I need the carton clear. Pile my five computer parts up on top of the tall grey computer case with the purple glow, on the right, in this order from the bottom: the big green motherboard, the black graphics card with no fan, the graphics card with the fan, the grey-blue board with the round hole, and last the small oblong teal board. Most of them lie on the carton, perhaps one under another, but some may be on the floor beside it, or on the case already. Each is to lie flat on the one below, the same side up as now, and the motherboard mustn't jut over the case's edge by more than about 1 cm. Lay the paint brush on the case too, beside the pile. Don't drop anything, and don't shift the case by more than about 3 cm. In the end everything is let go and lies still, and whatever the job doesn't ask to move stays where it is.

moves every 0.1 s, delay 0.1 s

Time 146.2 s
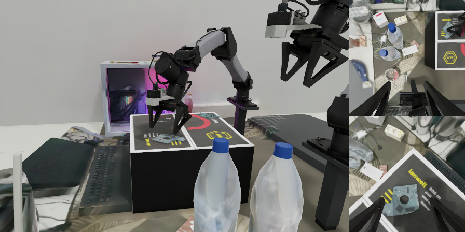C516 R490564429470585457419500559091 L562517374460591495485499599069

R501526496
R502527497
R503529498
R504527499
R503527499
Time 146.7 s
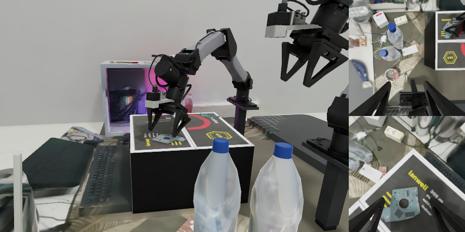C516 R490567429469584456419500559091 L562517374460591495485499599069

R503528499
R503526498
R503525499
R503522499
R504520499
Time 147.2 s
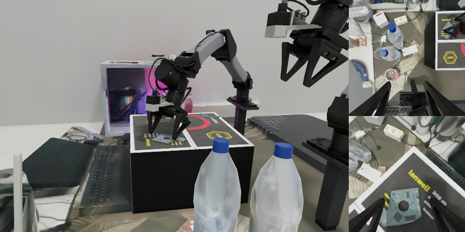C516 R490569429469584456419500559091 L562517374460591495485499599069

R504520499
R504518500
R503512499
R502508500
R502508502
